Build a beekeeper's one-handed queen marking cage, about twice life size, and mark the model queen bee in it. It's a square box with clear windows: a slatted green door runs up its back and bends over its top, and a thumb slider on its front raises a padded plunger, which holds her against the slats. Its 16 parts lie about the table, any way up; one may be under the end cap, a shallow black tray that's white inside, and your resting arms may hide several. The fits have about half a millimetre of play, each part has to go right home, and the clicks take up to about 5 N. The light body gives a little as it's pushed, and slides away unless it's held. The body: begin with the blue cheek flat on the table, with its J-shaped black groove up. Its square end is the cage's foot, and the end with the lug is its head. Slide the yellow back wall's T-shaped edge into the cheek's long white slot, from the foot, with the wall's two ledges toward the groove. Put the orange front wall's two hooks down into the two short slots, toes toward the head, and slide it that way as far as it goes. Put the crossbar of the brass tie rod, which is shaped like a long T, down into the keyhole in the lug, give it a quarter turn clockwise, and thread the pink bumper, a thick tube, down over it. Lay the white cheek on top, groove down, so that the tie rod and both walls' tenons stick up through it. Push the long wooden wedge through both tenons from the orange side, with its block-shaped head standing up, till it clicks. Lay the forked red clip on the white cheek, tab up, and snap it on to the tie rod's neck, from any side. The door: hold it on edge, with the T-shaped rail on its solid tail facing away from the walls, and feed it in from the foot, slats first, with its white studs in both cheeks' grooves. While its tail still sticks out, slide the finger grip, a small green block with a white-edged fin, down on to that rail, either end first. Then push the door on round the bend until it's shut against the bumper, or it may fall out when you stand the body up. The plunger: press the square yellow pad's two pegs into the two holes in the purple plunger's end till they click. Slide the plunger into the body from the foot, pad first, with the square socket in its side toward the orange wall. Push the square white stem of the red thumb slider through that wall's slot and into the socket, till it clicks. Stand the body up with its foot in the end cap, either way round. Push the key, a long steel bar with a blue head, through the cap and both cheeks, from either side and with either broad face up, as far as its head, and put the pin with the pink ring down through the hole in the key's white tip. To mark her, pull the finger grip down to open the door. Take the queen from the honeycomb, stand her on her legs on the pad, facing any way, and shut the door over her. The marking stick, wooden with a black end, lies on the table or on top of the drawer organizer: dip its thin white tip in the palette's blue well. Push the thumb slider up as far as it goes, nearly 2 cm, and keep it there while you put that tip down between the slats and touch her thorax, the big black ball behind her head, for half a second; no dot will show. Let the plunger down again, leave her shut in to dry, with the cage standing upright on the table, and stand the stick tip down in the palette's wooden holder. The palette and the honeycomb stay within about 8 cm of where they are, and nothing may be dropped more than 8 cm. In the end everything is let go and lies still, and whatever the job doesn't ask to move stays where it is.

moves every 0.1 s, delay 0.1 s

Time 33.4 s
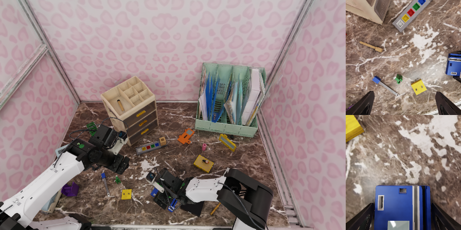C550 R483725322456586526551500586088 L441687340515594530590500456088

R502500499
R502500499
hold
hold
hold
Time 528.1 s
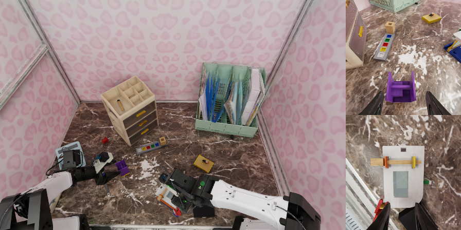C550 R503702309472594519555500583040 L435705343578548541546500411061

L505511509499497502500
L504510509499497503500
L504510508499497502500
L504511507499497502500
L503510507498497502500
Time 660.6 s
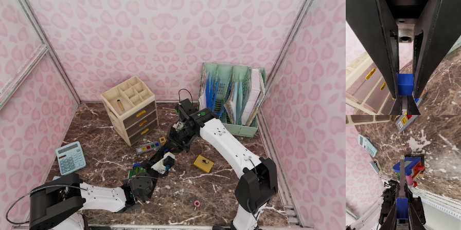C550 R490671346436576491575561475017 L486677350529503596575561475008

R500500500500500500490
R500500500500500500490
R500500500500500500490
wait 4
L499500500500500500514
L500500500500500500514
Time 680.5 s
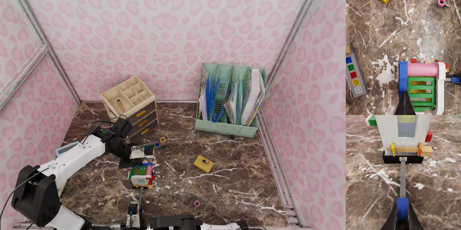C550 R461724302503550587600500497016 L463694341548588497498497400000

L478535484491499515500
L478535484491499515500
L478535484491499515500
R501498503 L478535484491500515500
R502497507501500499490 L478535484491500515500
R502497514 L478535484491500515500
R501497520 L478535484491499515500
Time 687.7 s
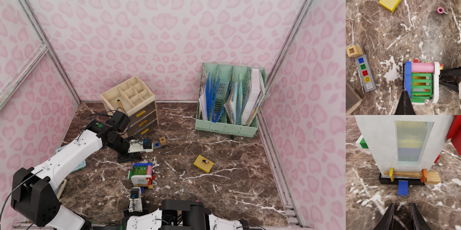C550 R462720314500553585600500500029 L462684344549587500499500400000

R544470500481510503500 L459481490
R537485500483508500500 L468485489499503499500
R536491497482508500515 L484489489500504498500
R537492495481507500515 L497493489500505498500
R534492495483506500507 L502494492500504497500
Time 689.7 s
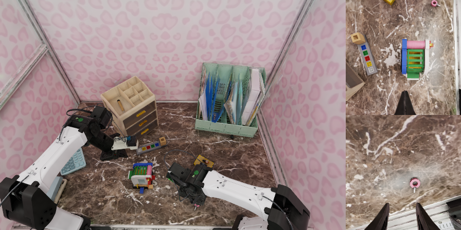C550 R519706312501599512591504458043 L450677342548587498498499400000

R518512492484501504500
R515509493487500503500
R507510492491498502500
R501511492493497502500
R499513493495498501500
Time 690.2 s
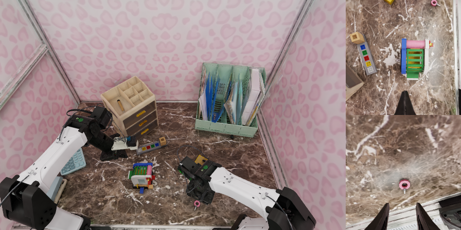C550 R525710311498600499590501456043 L450678342548588498498499400000

R498512496496500501500
R498512498497500501500
R498512498497500501500
R499513498497500500500
R498511498497501500500
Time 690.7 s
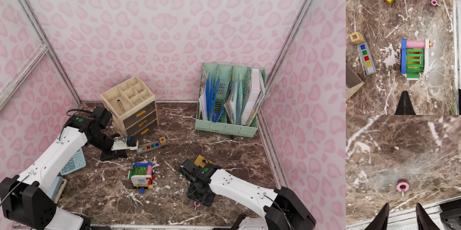C550 R525713310497600498590502457043 L450678342548588498498499400000

R498509499497501500500
R498506499497501500500
R499505498496501499500
R499505498496501499500
R500505497496501499500
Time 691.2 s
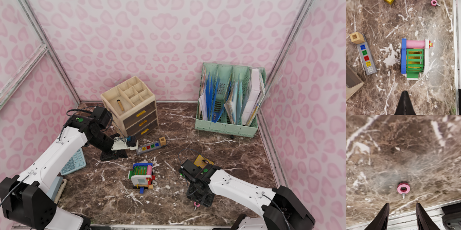C550 R525715310496600498590502457043 L450678342548588498498499400000

R499503498
hold
hold
hold
hold
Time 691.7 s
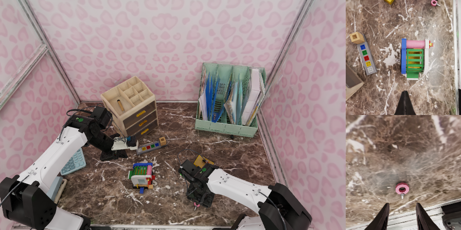C550 R525716309497600495590500456043 L450678342548588498498499400000

R499507501501499501500
R499514500502498501500
R499519499503497501500
R500519498502497501500
R498514500503497502500
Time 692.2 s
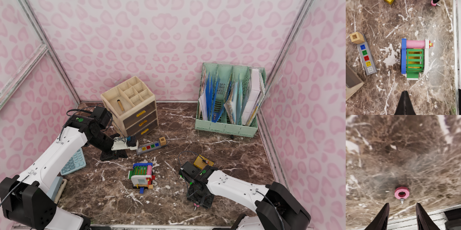C550 R525719309496600495590501456043 L450678342548588498498499400000

R497511502503497502500
R498511501502498501500
R498511500
R499512499
R500510499
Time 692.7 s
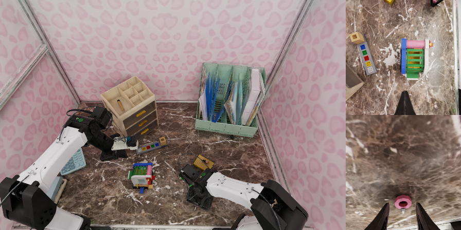C550 R524724309495600497590504457043 L450678342548588498498499400000

R500507499
R500504499
R500503498
R501503497
R502503497
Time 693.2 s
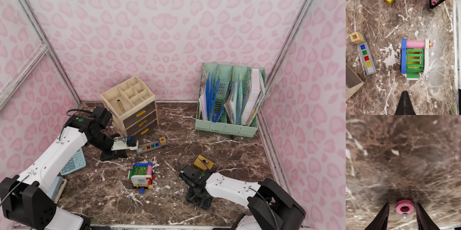C550 R524725310494600498590504457043 L450678342548588498498499400000

R502502497
hold
hold
hold
hold
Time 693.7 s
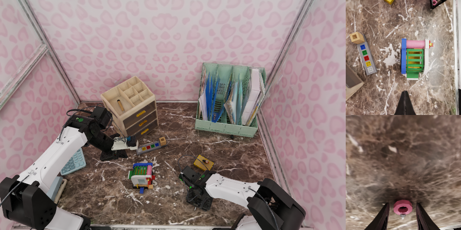C550 R524726309494600497591504458043 L450678342548588498498499400000

R501500501501499499468
R500500501501499500468
R500500501500500500484
R500500500500500500487
R500500500500500500486
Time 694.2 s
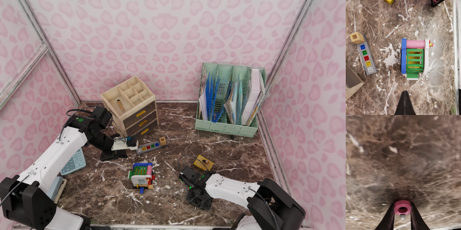C550 R524726309495600497591504459026 L450678342548588498498499400000

R500500500500500500486
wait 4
R500485501 L506499499500496496522
R500470501 L512498499500491493522
R499462501 L515496498500489491515
R493457512501505507490 L521490499502486486500
R491461518500509512490 L526488500502484483500
R494473513498508510490 L523489501502487485500
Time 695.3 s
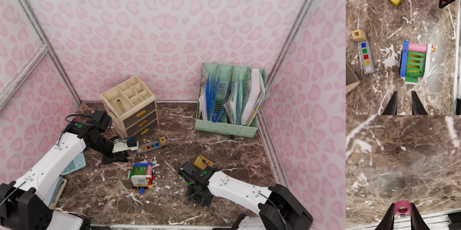C550 R523716311492600499590507457026 L452680341553585503510497401021

R489473516498508514490 L525487504502486484500
R483470520499509517490 L527487505502484482500
R484472519500508516490 L523489503502488485500
R481468522501508518490 L524485504503486484500
R479466524501509521490 L526483507503484482500
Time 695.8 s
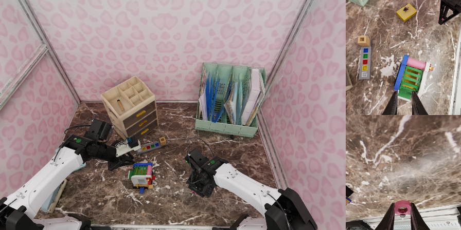C550 R521709319479598501583518447026 L458679339562577514528495404021

R481470521501508518490 L522486505503488485500
R479467524501509520490 L523484506503486484500
R476464526501511522490 L524482508504484483500
R480468524502510519490 L520486506503487486500
R478465527502510520490 L520483509504485485500
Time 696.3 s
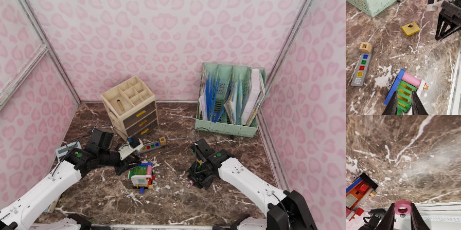C550 R517701326462592504572532438026 L465679337570567524542489410021

R477462528502511522490 L521481512505482483500
R480466525502510519490 L517484509505485486500
R478464528502510521490 L519481509505483485500
R477462530501511523490 L520478512506481483500
R480466527502509519490 L516481511505484486500
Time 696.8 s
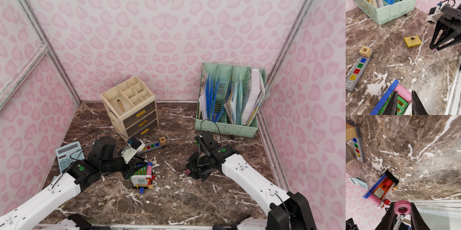C550 R512693334447584511557544431026 L471678336573558536555483418021

R479463530503510521490 L516479511505482484500
R477460531502511523490 L518476512506480482500
R481464528502509520490 L515479509506484484500
R479459531503510521490 L516477510506482483500
R478456534503511523490 L516475512506479481500
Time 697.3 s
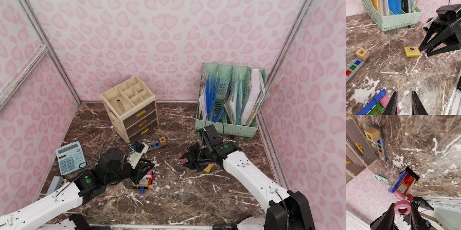C550 R508686342434573519538553424026 L477678335573549548565475428021

R482461529504509520490 L514476509506483483500
R487468521504505515490 L514478510505481482500
R491474513504502511490 L514479512504478481500
R493478510503501508490 L518481508504476479500
R494480509503500507490 L518481507503475478500
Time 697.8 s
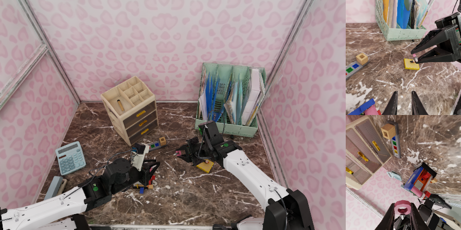C550 R504680348427564525524558422026 L484676335569538562573466440021

R495481508503500507490 L516478509504473476500
R496484507503500505490 L514476510504472475500
R497490504502500503490 L514475509504472475500
R498494502 L513472509504473475500
R499498501 L509469509504478477500
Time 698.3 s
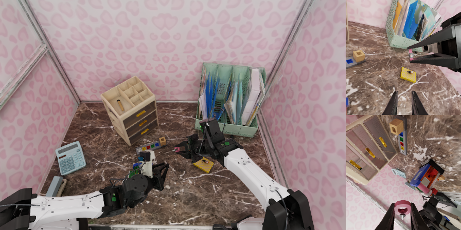C550 R503675350424559527520561423026 L492678333556528578579454460021

L505470512504483481500
L503475514504488485500
L505480513504492488500
L507483512503494491500
L507484512503495492500
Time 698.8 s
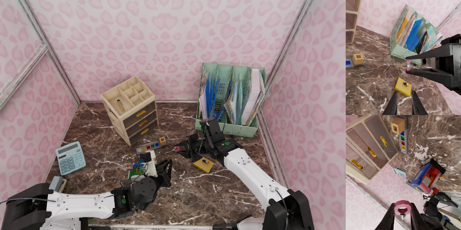C550 R502675350424559527520561423026 L495675336547520586578445470021

L507483513503495492500
L507485511503496492500
L505485508502497493500
L504485506502497493500
L504484505502497493500
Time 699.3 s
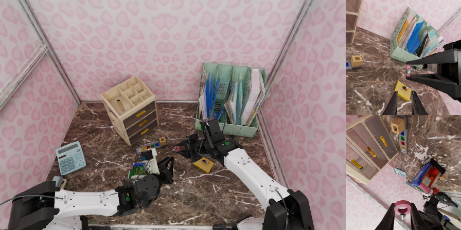C550 R502675350424559527520561423026 L496675339545519587578444472021

L503485504502498494500
L503486504502498494500
L503486504502498495500
L503488503502498495500
L502492502502498497500
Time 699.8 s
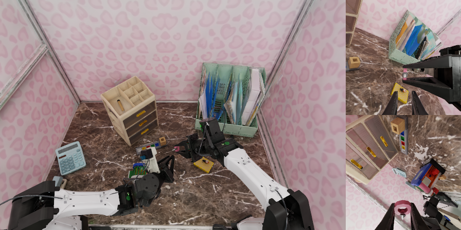C550 R502675350424559527520561423026 L497672340545517588576441472021

L500498501
hold
hold
hold
hold
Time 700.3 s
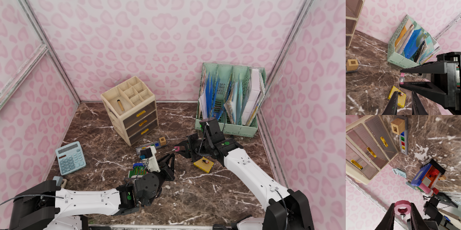C550 R503675350424559528520561423026 L497671340544514589575439473021

L501501499
L501503505500502501500
L501504509
L501505510
L503504509
L506502507500503500500
L507501508
L508499508
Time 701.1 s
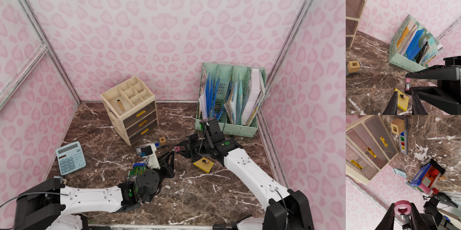C550 R503675350424559527520561423026 L496673344543515589576440474021

L507498508
L507498508
L506499507
L505499504
L504499501
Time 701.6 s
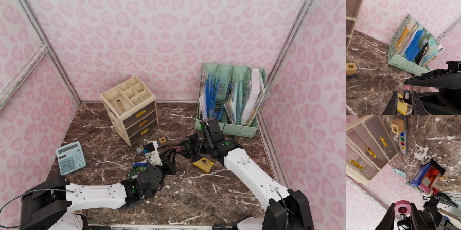C550 R503675350424559527520561423026 L498673347543515589575439474021

L503498501
L503498501
L503498501
L502499501
hold
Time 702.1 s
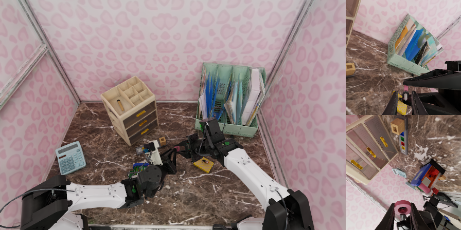C550 R503675350424559527520561423026 L499673347544515589575439473021

hold
L500501500500500500479
L500500500500500500479
L500500500500500500493
hold
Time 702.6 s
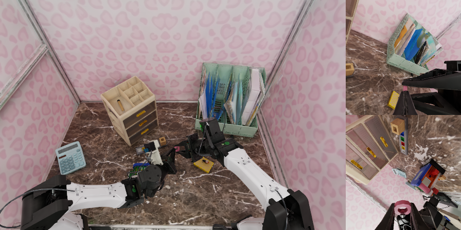C550 R503675350424559527520561423026 L499673347545515588575439472003

hold
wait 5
R500500499500500500514
R501500500500500500513
R501500500500500500509
hold
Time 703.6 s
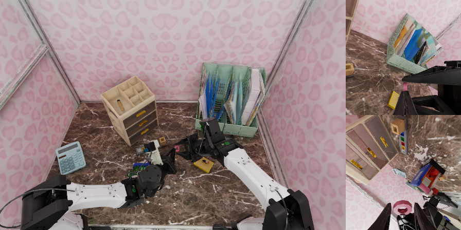C550 R503675350424559528520561423038 L499673347545514588575439472003

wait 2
R507494497
R515489494
R521483492
R523477490
R514481490502498502500
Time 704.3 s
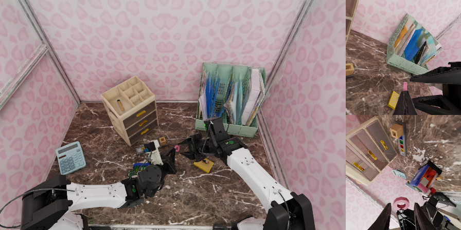C550 R507674350425560528519560423037 L499673347545514588575439472003

R506489491501497501500
R501496492499497501500
R500497494
R500496496
R500496498
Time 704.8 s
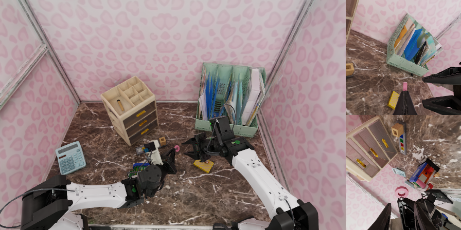C550 R510671348425560527521560423037 L499673347545514588575439472003

R500496499
R500496499
R500496500
R500497500
R500498500
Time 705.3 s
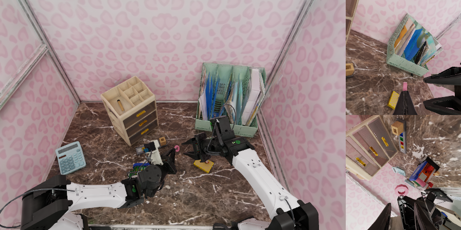C550 R510670348424559527521561423037 L499673347545514588575439472003

hold
hold
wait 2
R499501500507497500506 L497500500495505497499
R498501501513493501506 L495500500491509493499
R497502501519489501500 L493500500487513490499
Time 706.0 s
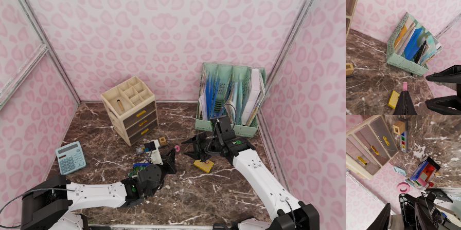C550 R510669348423558528521563425041 L499673348546516587574439472003

R497504501521487501500 L492499496484516487499
R496504502523486501500 L494504492482518487499
R496503502524485501500 L495509490481520488499
R496502501525485501500 L497510488480520489499
R496501501525485501500 L497510487480521488499
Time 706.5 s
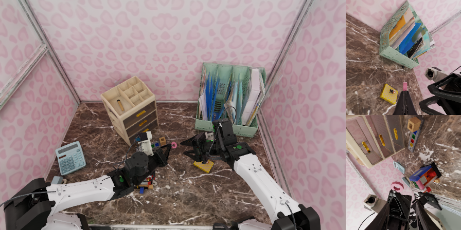C550 R509669348419551529530579447043 L495671351562521576559424473003

R495501501525485501500 L498508486480521488499
R495501501526485501500 L497507485481521487499
R495501501526485501500 L497505485481521487499
R496502500525485501500 L497504484481521487499
R496502501525485502500 L497502483481521486499
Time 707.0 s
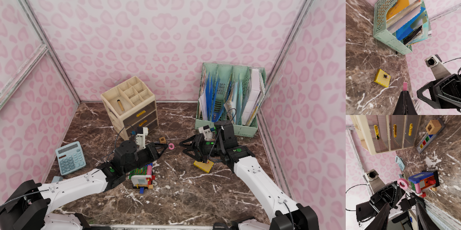C550 R508669348414542528537590477043 L491673352578526557543412481003

R496504500525485502500 L498501483481522486499
R495506500524485501500 L499502483481522486499
R495507500524484501500 L499503485481522487499
R495507501524484501500 L499499486482522486499
R495508500524485501500 L499493487483521485499
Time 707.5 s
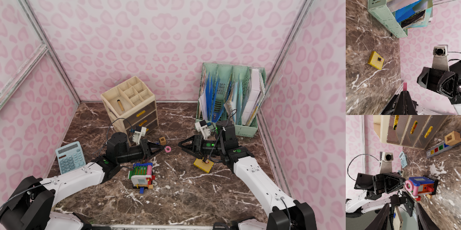C550 R506667348409533524536592511043 L487676351591526533528404497003

R495509499523485501500 L499488488484521484499
R496509498523485501500 L498486489485521483499
R496509498523485501500 L500486489490516487499
R496509498523484501500 L501487489495511491499
R496507498524484501500 L503485489499508494499
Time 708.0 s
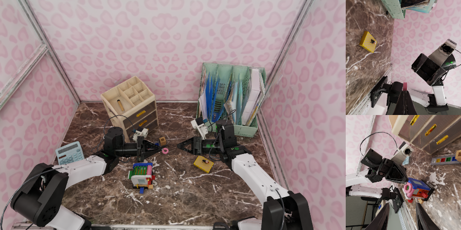C550 R505668348405527516532585542043 L485677350598516511515402514003

R496505499524484501500 L503488493501505496499
R496502499525485502500 L502491495501503497499
R496501499524484502500 L502492497501502498499
R497504498523485502500 L501493498
R497504498522485501500 L501495498
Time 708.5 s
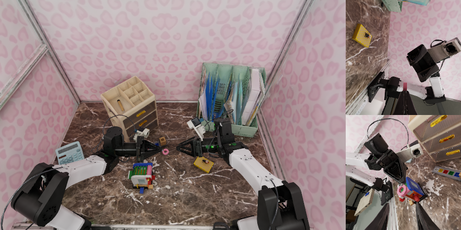C550 R504668348403524507521567571043 L486675349599513507512402514003

R497506496521485501500 L501496498
R497506496521484501500 L500497499
R497507495520484502500 L500498499
R496508493520483502500 L500498499
R497509491519484502500 L500498499
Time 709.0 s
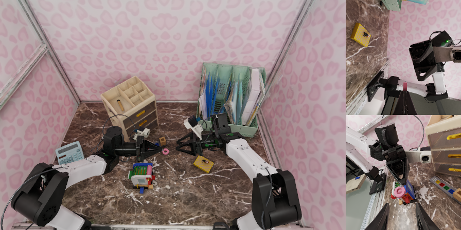C550 R503668349403523497507542590043 L486674349599512506512402514003

R497508491519484502500
R497508490518484502500
R497508490517484502500
R494509489511488501500
R492510488504491501500
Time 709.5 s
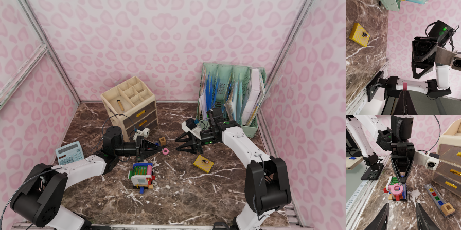C550 R502668350404526488491513599043 L486673348599512506511402513003

R489510487500494501500
R488510490497496500500
R489511492496497500500
R489512492495498500500
R491512492494499499500
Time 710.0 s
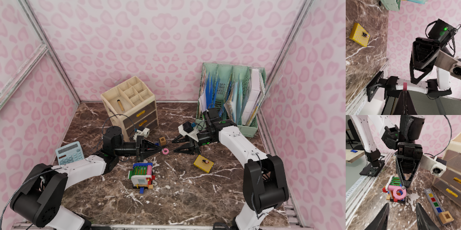C550 R499669348405526484484505599043 L486673348599512506511402513003

R494511493494499499500
R496508494494499499500
R498507494494499499500
R498507493494499499500
R498507493494499499500
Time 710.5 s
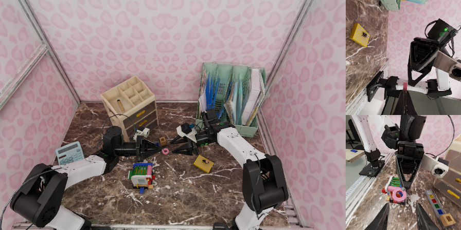C550 R497670348405526483484505599043 L486673348599512506511402513003

R498507494494499499500
R499506495495500499500
R500504497496500499500
R500503498
hold
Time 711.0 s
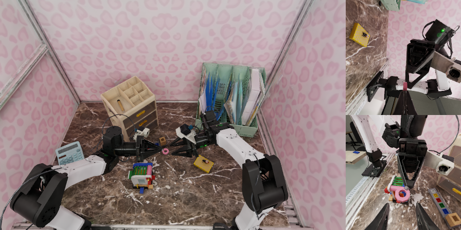C550 R497671346405526482484509598043 L486673348599512506511402513003

hold
R496501500
R493502499
R490503498
R490502499
R491500501503501500500
